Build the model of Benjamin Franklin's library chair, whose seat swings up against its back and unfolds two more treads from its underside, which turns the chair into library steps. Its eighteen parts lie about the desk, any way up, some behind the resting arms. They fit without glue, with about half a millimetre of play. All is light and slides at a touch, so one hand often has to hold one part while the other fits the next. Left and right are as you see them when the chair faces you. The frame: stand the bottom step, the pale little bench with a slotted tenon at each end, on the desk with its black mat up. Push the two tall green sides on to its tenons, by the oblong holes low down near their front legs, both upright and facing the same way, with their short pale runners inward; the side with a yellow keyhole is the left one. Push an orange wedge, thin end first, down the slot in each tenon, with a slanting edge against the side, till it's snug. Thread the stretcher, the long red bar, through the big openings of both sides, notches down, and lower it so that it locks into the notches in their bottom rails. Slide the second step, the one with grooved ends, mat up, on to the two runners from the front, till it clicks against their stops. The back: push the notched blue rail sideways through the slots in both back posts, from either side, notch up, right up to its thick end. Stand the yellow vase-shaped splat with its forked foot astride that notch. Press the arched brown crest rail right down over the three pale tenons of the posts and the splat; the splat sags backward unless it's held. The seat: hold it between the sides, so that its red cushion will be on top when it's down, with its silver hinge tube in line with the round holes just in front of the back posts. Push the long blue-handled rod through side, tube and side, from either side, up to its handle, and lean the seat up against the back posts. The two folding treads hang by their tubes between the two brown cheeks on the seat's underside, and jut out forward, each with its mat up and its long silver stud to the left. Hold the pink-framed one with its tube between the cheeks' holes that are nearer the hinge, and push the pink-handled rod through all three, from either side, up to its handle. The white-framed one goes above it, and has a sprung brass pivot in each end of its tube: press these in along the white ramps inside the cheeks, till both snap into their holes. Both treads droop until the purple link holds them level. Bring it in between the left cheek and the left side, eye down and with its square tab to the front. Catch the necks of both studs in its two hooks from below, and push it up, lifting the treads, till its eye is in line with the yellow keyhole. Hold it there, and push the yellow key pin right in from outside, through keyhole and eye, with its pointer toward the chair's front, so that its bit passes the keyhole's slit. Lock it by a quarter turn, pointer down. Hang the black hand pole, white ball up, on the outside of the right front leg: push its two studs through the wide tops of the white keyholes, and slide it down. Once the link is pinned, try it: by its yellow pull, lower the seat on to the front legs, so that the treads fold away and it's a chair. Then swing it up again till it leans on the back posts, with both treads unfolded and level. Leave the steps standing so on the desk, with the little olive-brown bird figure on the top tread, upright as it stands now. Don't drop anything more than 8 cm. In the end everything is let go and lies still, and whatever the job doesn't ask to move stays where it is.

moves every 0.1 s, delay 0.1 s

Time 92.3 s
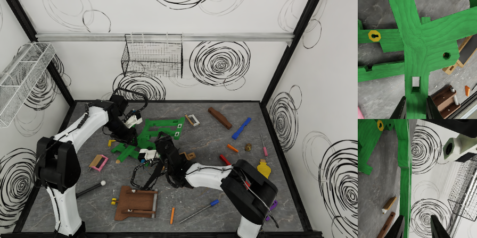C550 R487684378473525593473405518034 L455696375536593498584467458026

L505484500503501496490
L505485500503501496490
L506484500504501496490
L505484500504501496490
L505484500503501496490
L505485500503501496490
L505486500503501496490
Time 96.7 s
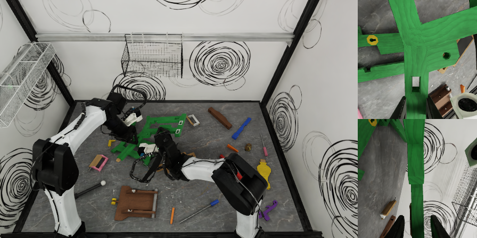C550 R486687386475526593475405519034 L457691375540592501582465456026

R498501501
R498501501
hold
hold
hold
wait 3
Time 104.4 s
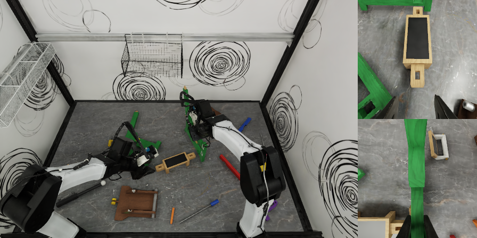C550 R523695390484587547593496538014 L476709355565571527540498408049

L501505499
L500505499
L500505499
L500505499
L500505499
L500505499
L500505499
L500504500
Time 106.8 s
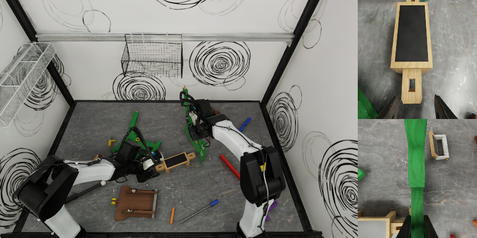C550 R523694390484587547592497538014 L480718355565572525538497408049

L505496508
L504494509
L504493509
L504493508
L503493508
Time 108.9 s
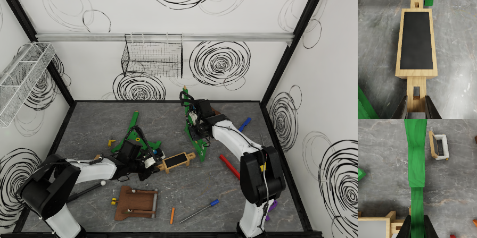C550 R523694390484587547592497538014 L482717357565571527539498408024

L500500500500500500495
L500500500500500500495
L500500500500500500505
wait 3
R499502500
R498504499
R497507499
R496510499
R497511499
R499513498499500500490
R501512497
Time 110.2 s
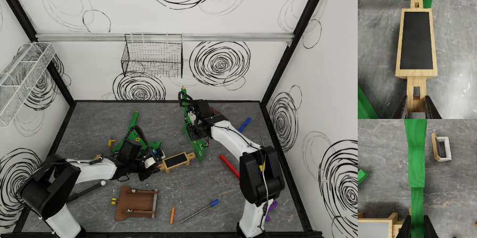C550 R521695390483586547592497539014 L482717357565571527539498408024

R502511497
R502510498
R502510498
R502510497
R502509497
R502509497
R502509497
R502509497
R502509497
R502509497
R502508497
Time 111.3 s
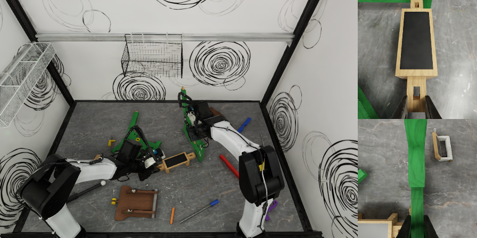C550 R521696390483587547592497539014 L482717357565571527539498408024

R501505499
hold
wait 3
R498500499
R496501498
R492500496499500501490
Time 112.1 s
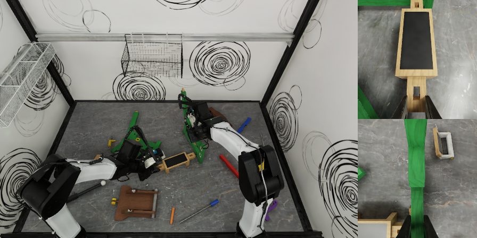C550 R521697389483587546592497539014 L482717357565571527539498408024

R489500495
R492501496
R492500496
R492500496
R494500497
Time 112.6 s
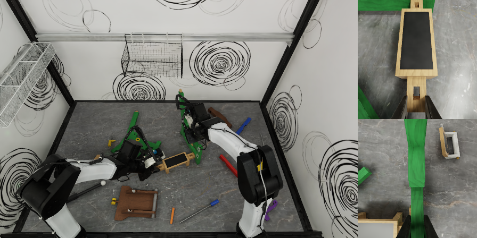C550 R518697388482587546592498539014 L482717357565571527539498408024

R492500496
R489500495
R489500495
R487499494
R484499492499500503490
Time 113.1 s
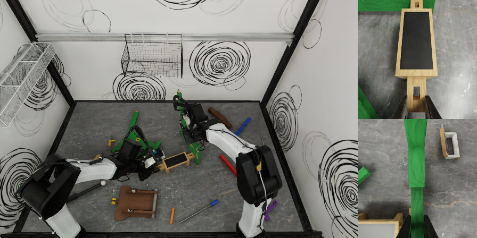C550 R516698387484587547592496539014 L482717357565571527539498408024

R488499494
R490499495
R492500496
R493499497
R492500496
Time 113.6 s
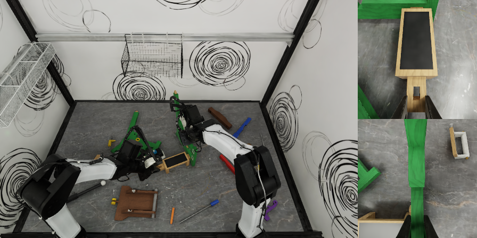C550 R512697385482587546592499539014 L482717357565571527540498408024

R493500497
R495500498
R496500498
R496501498
R496500498
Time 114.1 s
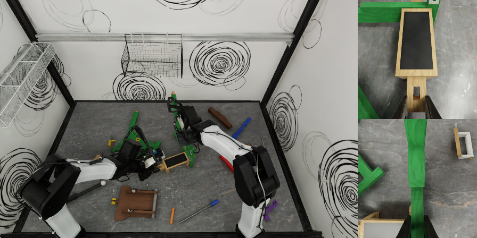C550 R510697384482587546592499539014 L482717357565571527540498408024

R496500498
R494500498499500501490
R492500497
R490500496498499503490
R488499495498499504490
R488500495498499504490
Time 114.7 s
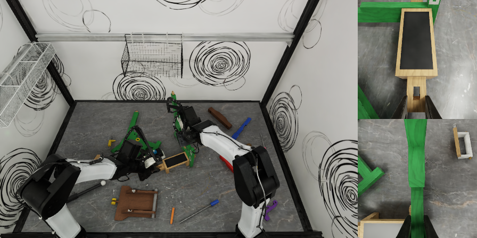C550 R509697384483587547592498539014 L482717357565571527540498408024

R488500495498499504490
R488499495498499504490
R488500495498499504490
R488500495498499504490
R488499495498499504490
R488500495498499504490
R488499495498499504490
R488500495498499504490
R488500495498499504490
R488499495498499504490
R488500495498499504490
R488500495498499504490
R488500495498499504490
R488499495498499504490
R488500495498499504490
R489500495498499504490
R489500495498499504490
R489500495498499504490
R489500495498499504490
R489499495498499504490
R489499495498499504490
R489500495498499504490
R489500496498499504490
R489500496498499504490
R491500496498499503490
R493500497498499503490 L500499500
R495500498499499502490
R498501499499500501490
R499501500 L500499500500500500526
R500501500499500500490 L500499500500500500526
L496494498500500500517
L492490497
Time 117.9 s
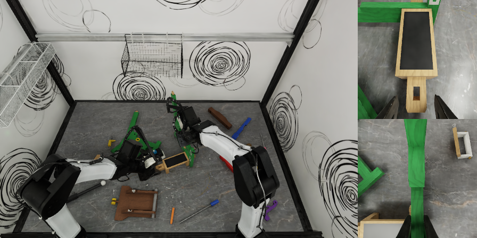C550 R509697384483587547592497538014 L482717357565571527540498408049

L488484494
L485479493
L484481493
L484488491
L487489494497500502500
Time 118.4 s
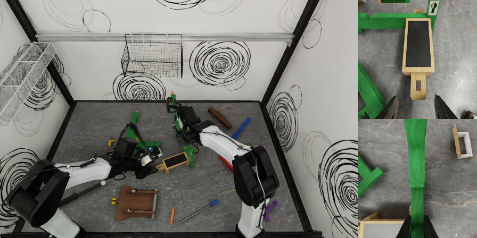C550 R509698384483587547592497538014 L479710357566570528540499408049

L489486499496498503500
L489482515494494505500
L488477530493491507500
L478483547488484511500
L468499553481479516500
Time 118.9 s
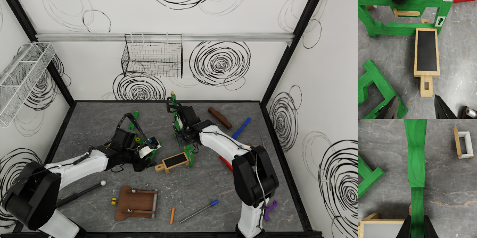C550 R509698384483587546592498538014 L477701364563572529544498410049

L455513552475475521500
L447517546472474523500
L438519537471473523500
L432520529470473523500
L428524516470474523500
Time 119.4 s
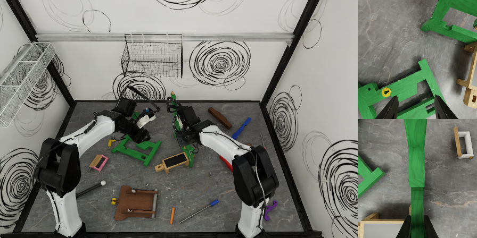C550 R509698384483587546592498538014 L465699391540587527569491428049

L429526506469475523500
L433526494471478521500
L438525488472481520500
L450528482477485516500
L462529481481489513500
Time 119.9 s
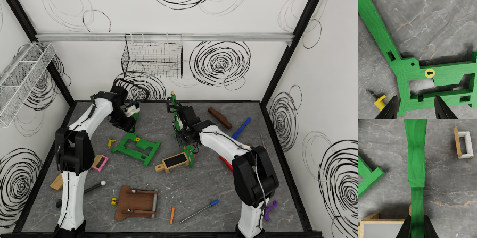C550 R509698384483587546592498538014 L442705402516598511587491452049

L476528480486493509500
L485525485490496507500
L489519489493497505500
L490516490494498505500
L491515491494498504500
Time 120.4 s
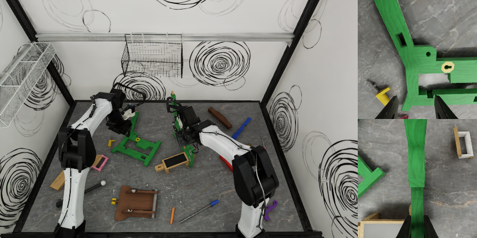C550 R509698384483587546592498538014 L437711399510599502591492458049

L491514491495498504500
L491514490494498504500
L491514490494498504500
L491512491495498504500
L491512491495498504500
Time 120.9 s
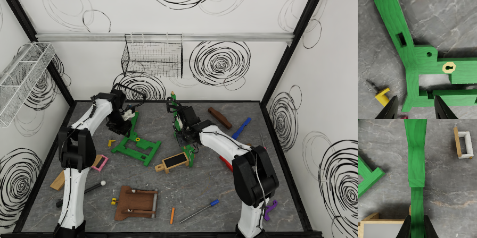C550 R509698384483587546592498538014 L437712399510600502591492459049

L491512491495498504500
L491511491495499504500
L492510491495499504500
L492509492495499503500
L493508493495499503500
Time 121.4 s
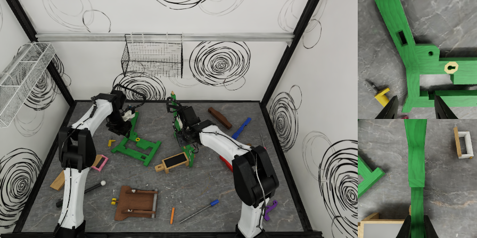C550 R509698384483587546592498538014 L436713398509600501591493459049

L493508493495499503500
L494508493496499503500
L494506494497499502500
L494505495497499502500
L494505493496499502500
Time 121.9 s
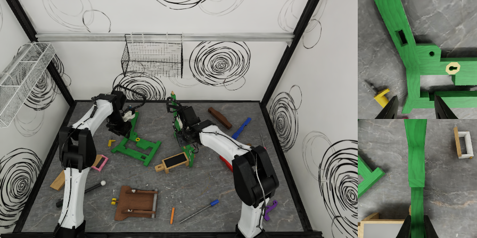C550 R509698384483587546592498538014 L436714398508600500591493459049

L494504494496499502500
L494504494497499502500
L494504494497499502500
L494504495497499502500
L494504494496499502500
L494504494496499502500
L494504494497499502500
L494504495497499502500
L494504495497499502500
L494504494497499502500
L494504494497499502500
L494504494497499502500
L494504494496499502500
L494504494496499502500
L494504494497499502500
L495504495497499502500
L495504496497499502500
L495504495497499502500
L495504496498499502500
L495504496497499502500
L495504496497499502500
L495504495497499502500
L496504496498499502500
L496504496498499501500
L496504496497499501500
L496503495497499501500
L496503496497499501500
L496503497
L496503497
L496503497
L496503497
L496503497
L496503497
L496503497
L498502498
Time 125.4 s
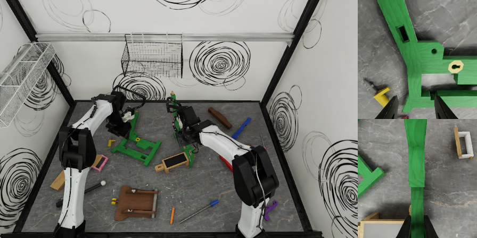C550 R509698384483587546592498539014 L435714397507600499591493460049

hold
hold
hold
hold
L500502500
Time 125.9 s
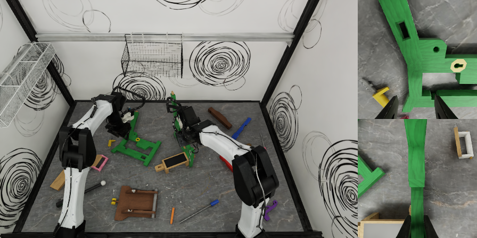C550 R509698384483587546592498539014 L435715397507600497591492460049

L500506500
L500511499
L500515498
L500518498
L500516499
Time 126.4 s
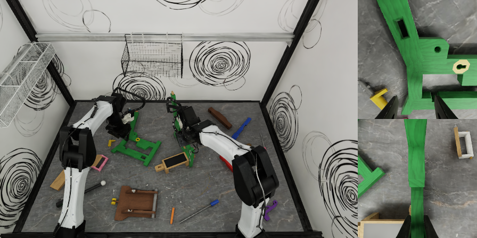C550 R509698384483587546592498539014 L435717396507600496591492460049

L501513501
L501514500
L501513501
L501513500
L501512499
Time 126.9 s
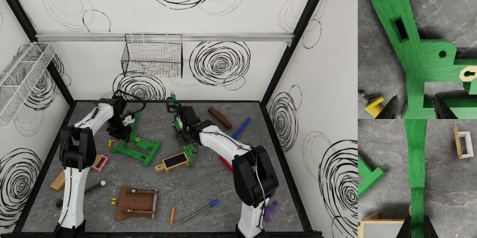C550 R509698384483587546592498539014 L435720396507600497592492460049

L501512498
L501510498
L501508498
L501507498
L501506498
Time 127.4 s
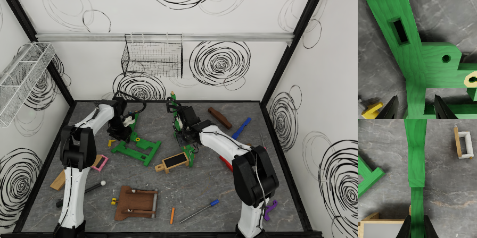C550 R509698384483587546592498539014 L435722397507600498592493460049

L501506498
L501506497
L501506498
L500505498
L501505497
L501505497
L501505498
L501505498
L501505498
L501505498
L501505498
L501505497
L501504498
L501502499
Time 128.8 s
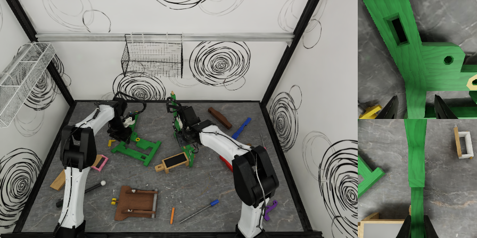C550 R509698384483587546592498539014 L435723396507600497592492461049

hold
hold
L501500500500500501460
L501500499500500501460
L501500500500500500468
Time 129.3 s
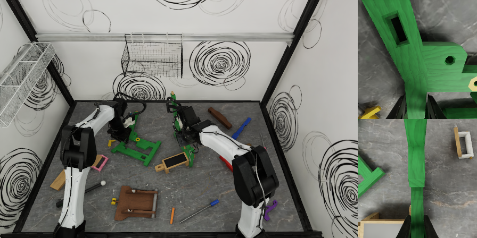C550 R509698384483587546592498539014 L435724396507600497592493461027

L500500500500500500479
L500500500500500500478
L501500499500500500478
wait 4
L501488499
L500476500
L494461501505495494490
L489447504511491487490
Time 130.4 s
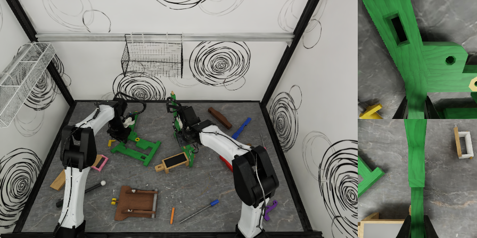C550 R509698384483587546592498539014 L434723396506600496592493461022

L482433501520487478490
L475415503529483471490
L476406504538483467490
L482406506544485465490
L493418506545491467490
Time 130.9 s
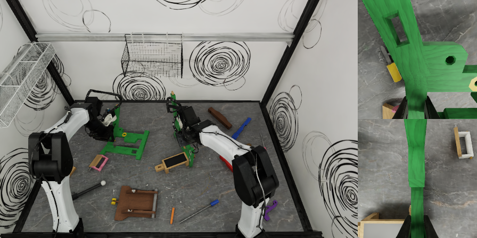C550 R509698384483587546592498539014 L422707388526595516595478479022

L501426508545496468490
L507431511546502471490
L510431511547505474490
L511428506548509478490
L512424501549512480490
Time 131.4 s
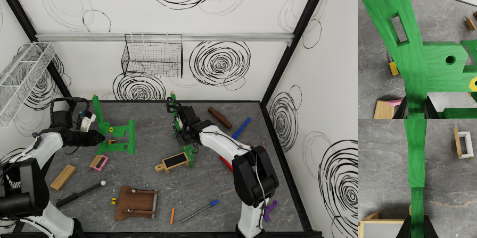C550 R509698384483587546592498539014 L419694382548570552587456478022

L512425494549515484490
L513427488548516487490
L518437489545519491490
L521444492543520494490
L526457505540521498490
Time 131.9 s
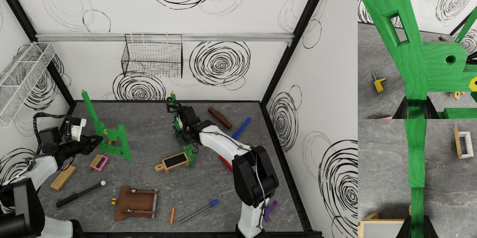C550 R509698384483587546592498539014 L422684377564536568575454454022

L529469513537521500490
L534484521533521502490
L539494522531521503490
L541498519530520503490
L542499518531519503490
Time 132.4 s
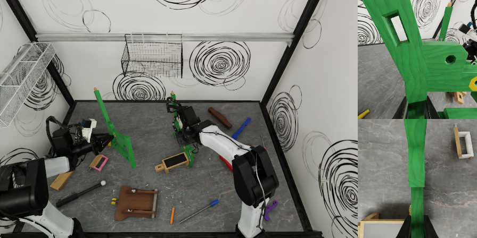C550 R509698384483587546592498539014 L433689383578519560562465430022

L540496514532518502490
L538494511532517502490
L533490507531515501490
L530488503529513500490
L525486502527511500490
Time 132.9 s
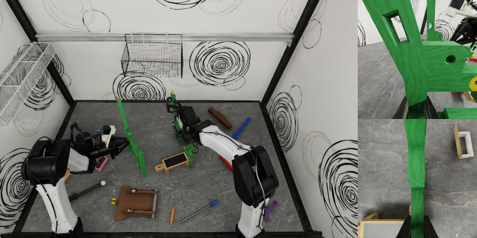C550 R509698384483587546592498539014 L448703385588511547548477415022

L521485501524510500490
L519484504521508500490
L519485506518506499490
L518487507515504499490
L517489508513503499490
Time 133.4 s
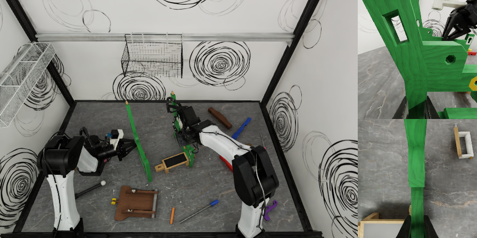C550 R509698384483587546592498539014 L457706385591505540540489409022

L511489508510501500490
L506488508508500500490
L502488507507500500490
L500488507507500500490
L501488506506500499490
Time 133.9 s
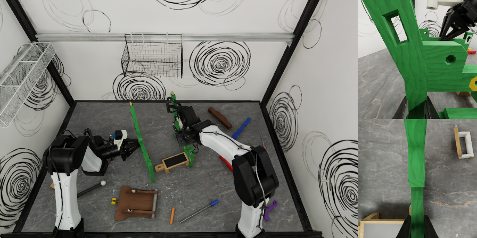C550 R509698384483587546592498539014 L460706385592503539539493408022

L501488506507500500490
L501488506507500500490
L501488506507500500490
L501488506507500500490
L501488506507500500490
L501488506506501500490
L501490504506501500490
L500492502504501500490
L500494500503501500490
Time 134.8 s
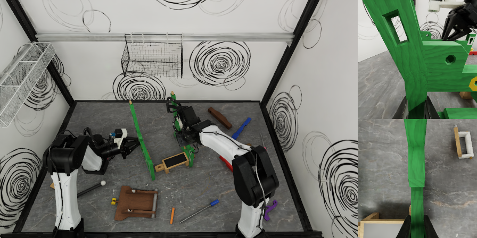C550 R509698384483587546592498539014 L460705387592502539539495408022

L500494500503501500490
L500494500503501500490
L500494500503501500490
L501494500503501499490
L501494499503501499490
L501495499
L500497499
L500498499
L500499499
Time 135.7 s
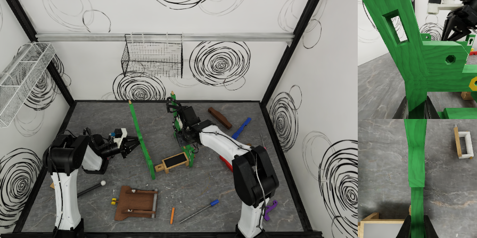C550 R509698384483587546592498539014 L460703387592501539539498408022

L501499498
L501499498
L502501499
L502504499
L503506499
L504509499
L504509499
L503507500
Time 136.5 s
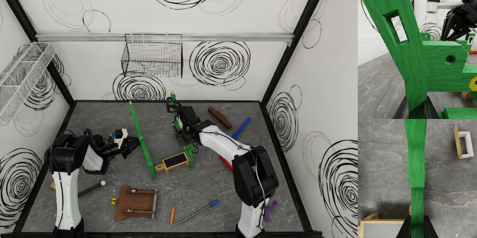C550 R509698384483587546592498539014 L461705387592501539539499408022

L502504500
L501503500
L501502500
L500503500
L500503500
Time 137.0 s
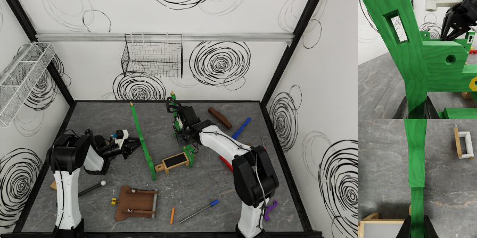C550 R509698384483587546592498539014 L461705387592501538538499408022

L500503500
L500503500
L500503500
L500502500
hold
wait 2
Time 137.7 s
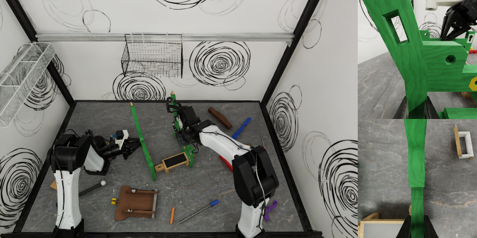C550 R509698384483587546592498539014 L461706387592501538538498408022

L503500502
L505500503
L508500504
L509501505
L510502506
L510503507
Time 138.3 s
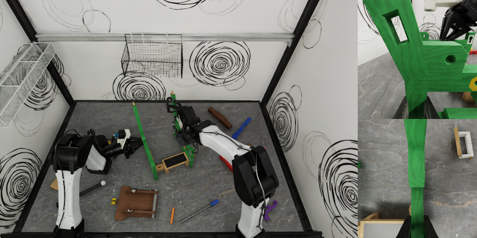C550 R509698384483587546592498539014 L464705388593500537537499407022

L510503507
L509503507498498501490
L510503507497498501490
L509503508497498501490
L510503508
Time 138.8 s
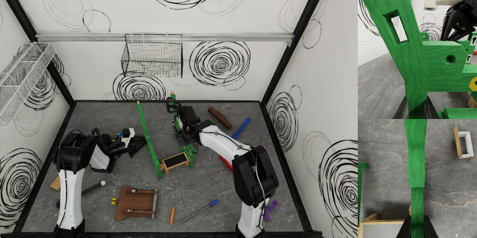C550 R509698384483587546592498539014 L468705389593500537537499407022

L509503508
L506504506
L506504506
L506504506
L505503505
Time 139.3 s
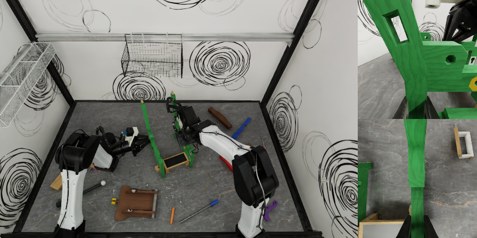C550 R509698384483587546592498539014 L472706391593501537537499407022

L504503504
L503502504
L502502504
L501502503
L501501504500498500490
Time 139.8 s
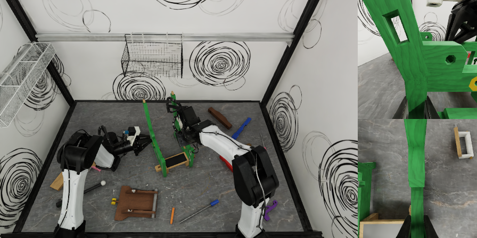C550 R509698384483587546592498539014 L473706392593501538538499407022

L501500505
L501499505
L501498505
L501498504
L501498504
L501498504
L501498504
L501498504
L501499504
L501498504
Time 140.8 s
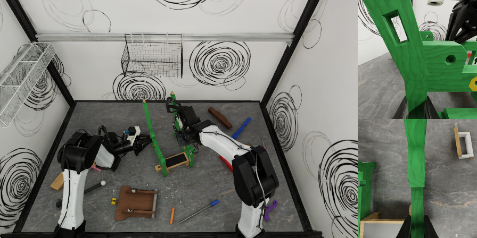C550 R509698384483587546592498539014 L473706392593501538538498407022

L500498504
L500498503
L500498503
L500498503
L500498503
L500498503
L500498503
L500498503
L500499503
L500498503
L499498503
